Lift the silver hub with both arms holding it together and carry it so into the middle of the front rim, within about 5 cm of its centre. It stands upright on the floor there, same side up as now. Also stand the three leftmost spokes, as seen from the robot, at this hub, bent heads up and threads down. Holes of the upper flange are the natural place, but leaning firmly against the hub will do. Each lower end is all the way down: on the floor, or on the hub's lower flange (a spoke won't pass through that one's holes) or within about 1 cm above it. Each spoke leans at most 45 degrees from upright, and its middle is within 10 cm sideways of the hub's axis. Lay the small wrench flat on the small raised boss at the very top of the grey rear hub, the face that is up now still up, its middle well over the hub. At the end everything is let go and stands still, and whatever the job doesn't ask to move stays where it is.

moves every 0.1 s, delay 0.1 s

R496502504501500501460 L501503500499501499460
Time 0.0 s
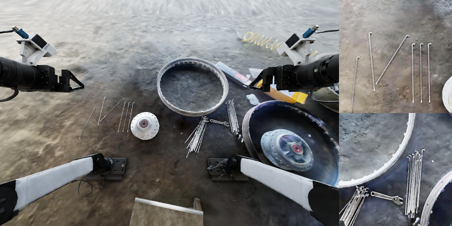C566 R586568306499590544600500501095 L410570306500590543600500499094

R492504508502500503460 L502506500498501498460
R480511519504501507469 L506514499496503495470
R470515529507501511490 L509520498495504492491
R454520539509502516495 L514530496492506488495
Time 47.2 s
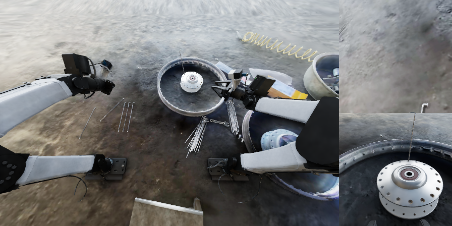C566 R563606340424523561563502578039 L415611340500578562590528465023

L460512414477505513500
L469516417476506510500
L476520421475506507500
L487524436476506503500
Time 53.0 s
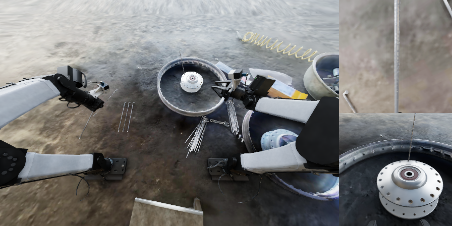C566 R563606340424523561563502578039 L402624314494598520583516447002

L501496494
L501494496
L501494496
L501494496
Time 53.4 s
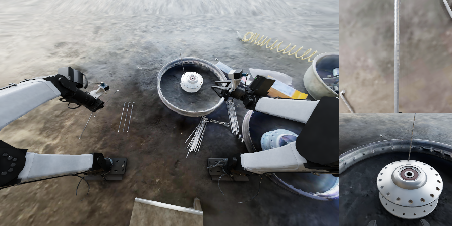C566 R563606340424523561563502578039 L403624313495598519583515447002

L500496497
L500498498
hold
hold
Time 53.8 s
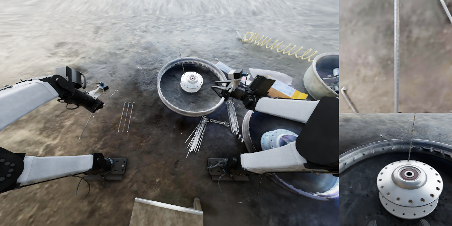C566 R563606340424523561563502578039 L403623312494598520583516447002

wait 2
L502498505501500499499
L504496510503499499499
L510488525507499499499
L516481539512498498499
L523472558518497497499
L527467570522496495499
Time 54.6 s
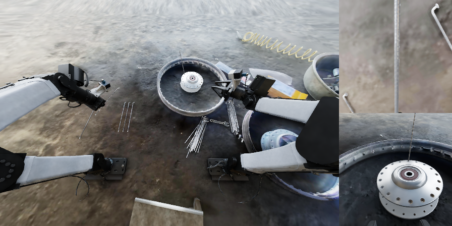C566 R563606340424523561563502578039 L407620317495597525583518448002

L534464575524495493499
L538462577526495491499
L544461574526495489499
L548460573526496487499
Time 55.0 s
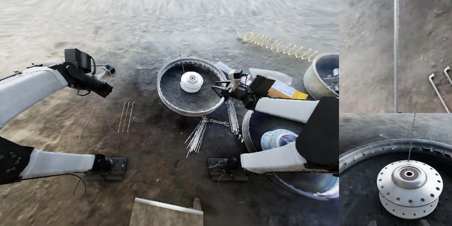C566 R563606340424523561563502578039 L418611336500590543585523453002

L553459570526496485499
L556457567526497484499
L560457562526498482499
L564455559526498480499
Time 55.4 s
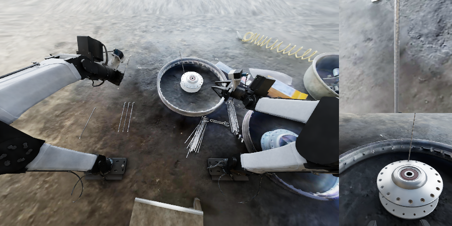C566 R563606340424523561563502578039 L436603352510579560588521458002

L568456554526499478499
L572455551525500476499
L575456544525502474499
L577455539524503472499
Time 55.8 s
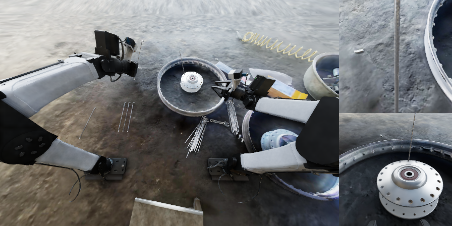C566 R563606340424523561563502578039 L455596362522566572591513460002

L579460531524504470499
L581463525523505469499
L582469517522506467499
L581477509520507467499
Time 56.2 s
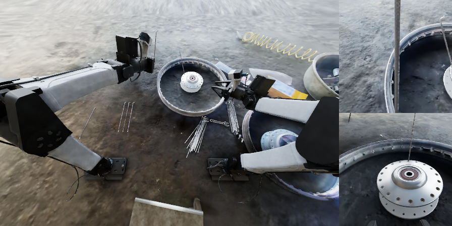C566 R563606340424523561563502578039 L483591369542544579589495455002

L575486503518508468499
L569491500516508469499
L556493505514506474499
L546494509513505477499
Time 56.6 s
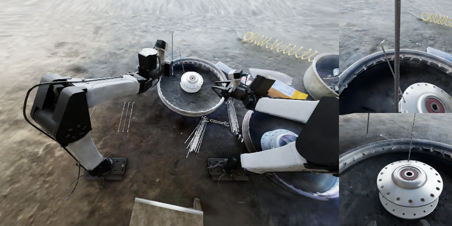C566 R563606340424523561563502578039 L508593367558523578581477446002

L532495517511502483499
L524492524511501487499
L517490525511500490499
L514492523510499492499
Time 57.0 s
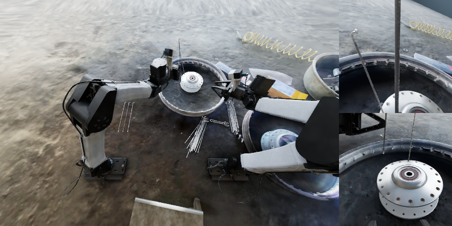C566 R563606340424523561563502578039 L518600371563514577576469443002

L510495518508499494499
L507496515507499495499
L505494511506499496499
L504490510507499496499
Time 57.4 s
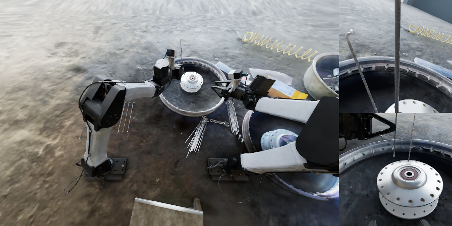C566 R563606340424523561563502578039 L521602375563511577576469443002

L503489508507499496499
L502489507507499496499
L501490507506499496499
L502490507506499496499
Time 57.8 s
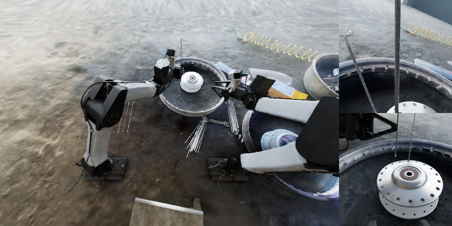C566 R563606340424523561563502578039 L521602375563511577575469442002

L501491507506499496499
L501492505505499497499
L500492503504500498499
L499492502503500498499
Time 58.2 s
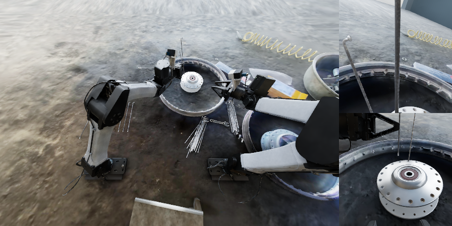C566 R563606340424523561563502578039 L522602376563507577575469442002

L499494502
hold
L500502500
L500504500
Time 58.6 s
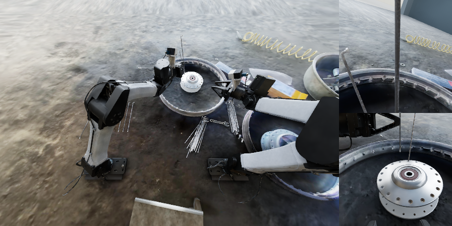C566 R563606340424523561563502578039 L522599377563503577574469440002

L500504500
L500503500
L500502500
hold
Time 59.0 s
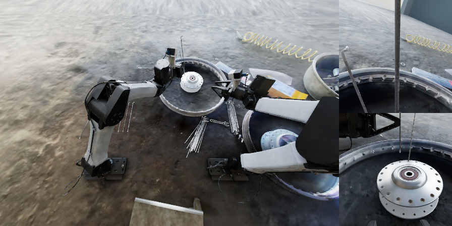C566 R563606340424523561563502578039 L522599377563503577574469441002

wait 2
L500505500
L500508500498500501499
L501511501
L501512501498500502499
L501513501
L500511501498500502499
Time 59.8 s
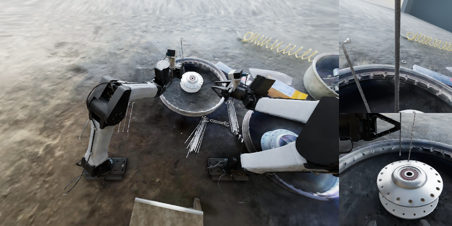C566 R563606340424523561563502578039 L522602377563505577574469441002

L500510501
L500510501
L501509501498500501499
L500509501
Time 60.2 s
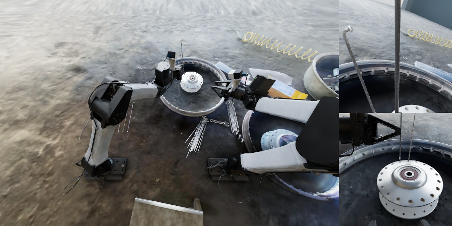C566 R563606340424523561563502578039 L522605377563507577575469441002

L500508502498500501499
L500506501
L499506501
L498506501
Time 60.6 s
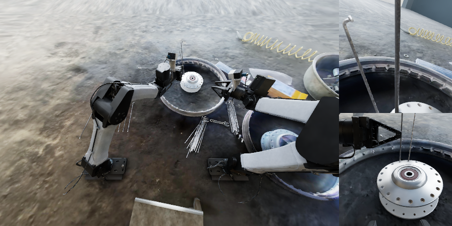C566 R563606340424523561563502578039 L523607377563508577575469442002

L498506502
L497507502499499501499
L497507502
L496505503
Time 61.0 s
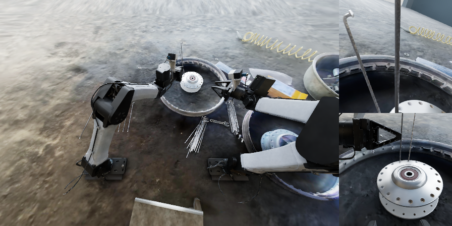C566 R563606340424523561563502578039 L523608377563508577575469442002

L495505503499499501499
L494506504
L493507504
L493508505
L492509505498498501499
L493510505498498502499
L492511505498498502499
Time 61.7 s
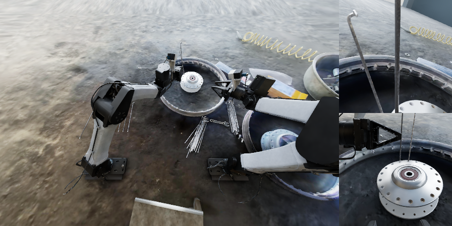C566 R563606340424523561563502578039 L522608378563508577575468442002

L492512505498499502499
L493511504498499502499
L495510503498499502499
L496508502
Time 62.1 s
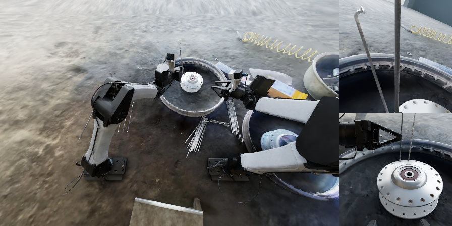C566 R563606340424523561563502578039 L521609378563509577575468443002

L496508502
L496508502
L496507502
L496507502
L496507502
L496507502
L496507502
L497507502
L497507502
L497506502
L497504501
L497503501
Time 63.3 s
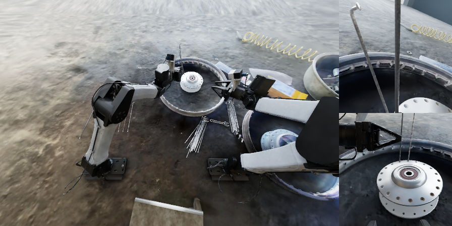C566 R563606340424523561563502578039 L521610378563509577575468443002

L497503501
L497503501
L497503501
L497503501
L497503501
L498502501
L498502501
L498501501
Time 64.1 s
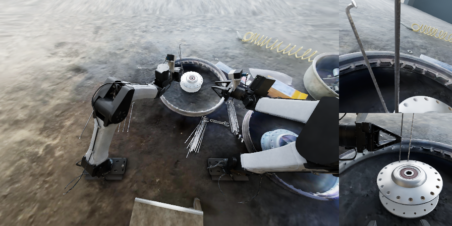C566 R563606340424523561563502578039 L521611378563510577576468443002

L498500501
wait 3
L501501499
L503503498
L505505497
L506508497501501500499
L507509496
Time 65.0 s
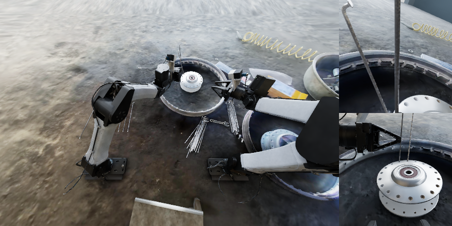C566 R563606340424523561563502578039 L521611379562511577576468443002

L509511495501502501499
L510510493501503500499
L511508492501504500499
L512506491501504499499
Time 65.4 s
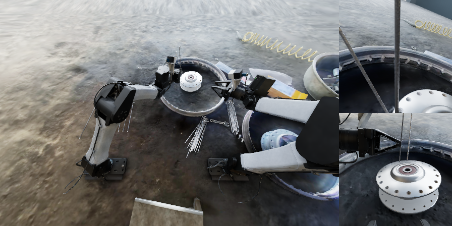C566 R563606340424523561563502578039 L520614379561512578577470444002

L512506491501505499499
L513507490502505499499
L514507490502505499499
L513507489501505498499
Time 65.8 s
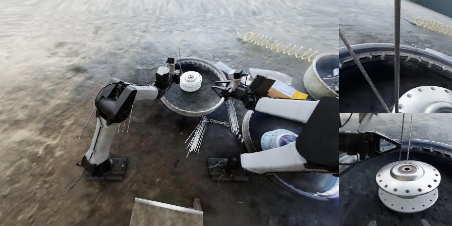C566 R563606340424523561563502578039 L520616379562513578577471443002

L513507489501505498499
L513503489501504497499
L513500490502504497499
L513498490502504497499
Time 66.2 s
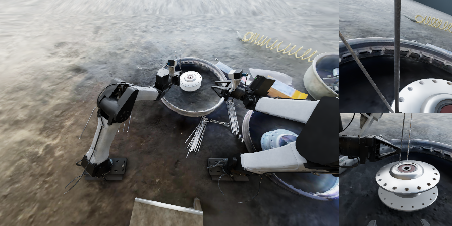C566 R563606340424523561563502578039 L521619378562514577577472443002

L513496491502504497499
L513496490502504497499
L513496491502504497499
L513496491502504497499
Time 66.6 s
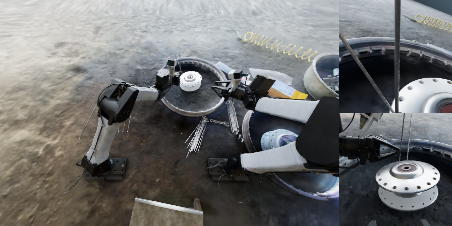C566 R563606340424523561563502578039 L521620378562514577577472443002

L511495493501503497499
L507494495501502498499
L503497498
L501498500
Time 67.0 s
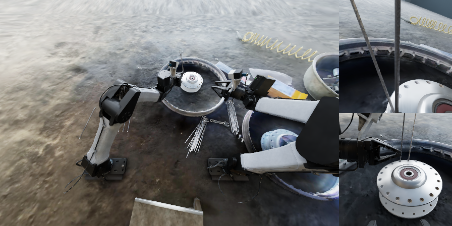C566 R563606340424523561563502578039 L524619376564511576575472440002

L501498500
L501498500
L501498500
hold
L501498499
L501498500
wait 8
L500497500500500500522
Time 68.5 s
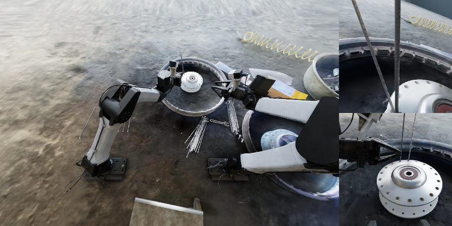C566 R563606340424523561563502578039 L523619376564511576575471441002

L500495500500500500522
L500492500501500499515
L500486500
L494478492502500498500
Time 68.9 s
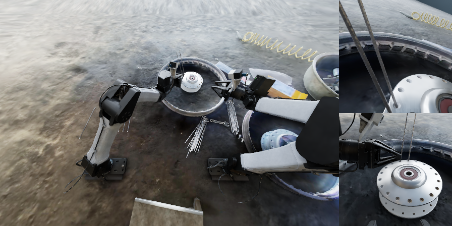C566 R563606340424523561563502578039 L523621376564515575576471441023

L487471484502500499500
L477459473500500501500
L471442469499500502500
L460435475499498504500
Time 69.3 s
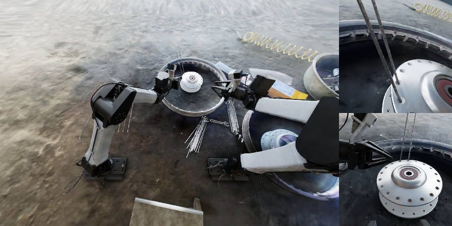C566 R563606340424523561563502578039 L518622370563522574577470444023

L451438481499496507500
L437458493499494511500
L429479500498492515500
L423495505498490517500
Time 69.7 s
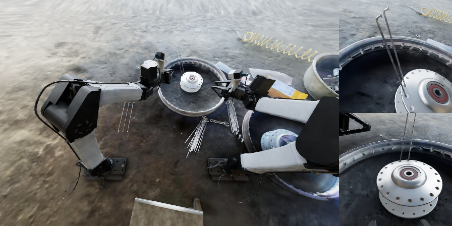C566 R563606340424523561563502578039 L502604366557527578582474449023

L421500506498490518500
L421497502499490518500
L421491500500491518500
L421488494500491518500
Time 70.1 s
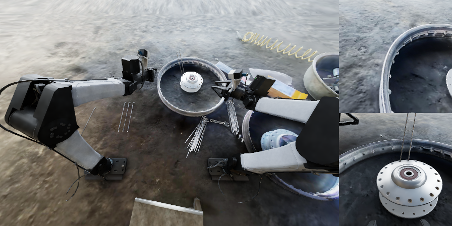C566 R563606340424523561563502578039 L478606369543540581590483460023

L421488491499491518500
L422491485498491518500
L422493481497492518500
L422496474495492518500
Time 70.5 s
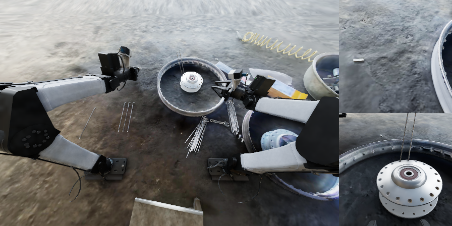C566 R563606340424523561563502578039 L449605368524550583596498473023

L423496470494492518500
L427497464493492518500
L430498461493493517500
L434500455491494517500
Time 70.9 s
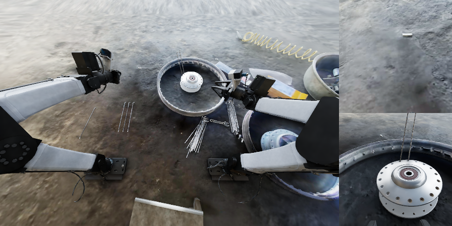C566 R563606340424523561563502578039 L425605361509558581598510483023

L435501452490494516500
L440502447489494515500
L444503443488494515500
L449505438487495513500
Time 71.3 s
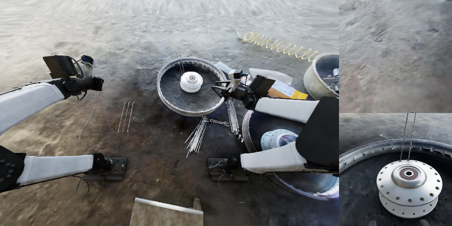C566 R563606340424523561563502578039 L403606347492566574597521491023

L453506435486495513500
L458507431484496511500
L463509428483496510500
L471511424482497508500
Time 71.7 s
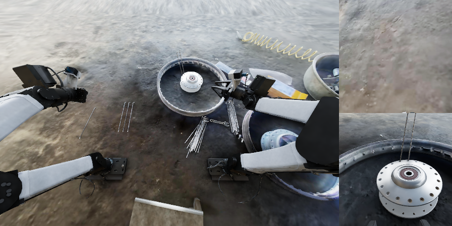C566 R563606340424523561563502578039 L383608325477576561595531497023

L477513421482497507500
L485514419481498505500
L490515419480498504500
L497519426480499500500
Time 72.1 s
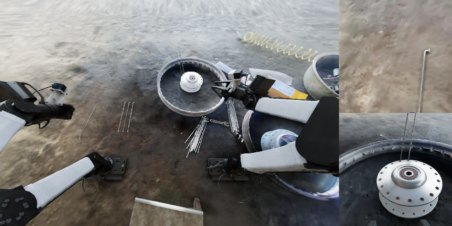C566 R563606340424523561563502578039 L373611300468583545593536500023

L502524433480500497500
L506527450481502494500
L508528463483503492500
L507523479488504493500
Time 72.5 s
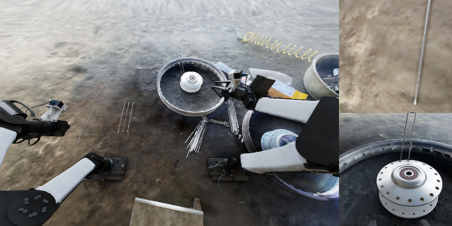C566 R563606340424523561563502578039 L372617280470591527595532498023

L505520488491504494500
L503512494495503497500
L502506497497502499500
L501503498
